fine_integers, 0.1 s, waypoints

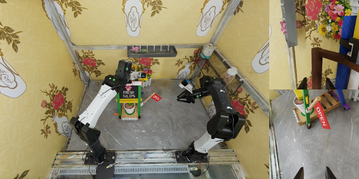R 304 -235 268, 14 78 -61, 87 -39 -29, 32. L 430 104 403, 88 -13 -46, -46 1 -89, 28. Camera -140 64 889, 65 0 -76, -1 -100 -1
30439,-23529,26817,-20389,-11337,-7263,3152,42951,10383,40260,-15115,16420,-10575,2845

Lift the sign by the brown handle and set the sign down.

30448,-23589,26816,-20425,-11258,-7257,3190,35649,12779,39927,-16289,16334,-10778,2859
